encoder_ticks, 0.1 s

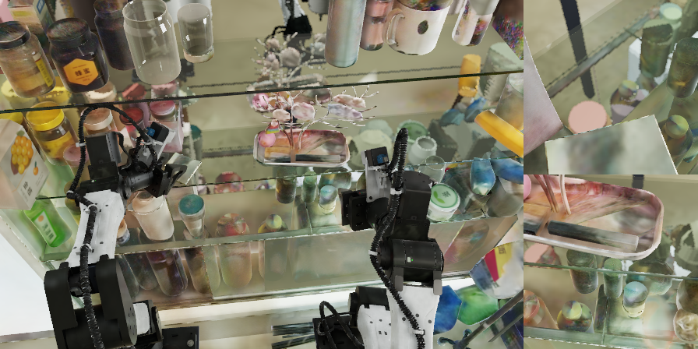R joints -10 24 51 -55 -16 -9, 183 -214 373, 88 13 -46, 15 -99 0, 72. L joints 8 67 47 -20 43 32, 333 163 308, 66 -59 -46, -68 -73 -4, 53. Camera -311 6 1058, 62 -4 -78, -7 -100 -1
1932,2324,2626,1418,1861,1950,72,2142,2807,2586,1824,2537,2407,53

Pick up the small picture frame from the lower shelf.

1932,2324,2626,1418,1861,1950,72,2134,2823,2570,1829,2512,2392,51
